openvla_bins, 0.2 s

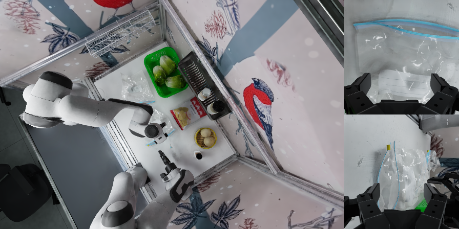R -77 281 1036, -54 -67 51, -22 -47 -85, 64. L -107 108 1045, -1 7 100, -82 57 -5, 85. Camera 1177, 0 -9 -100

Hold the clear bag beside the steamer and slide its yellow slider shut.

143 129 109 128 127 128 255 125 120 107 128 128 128 255
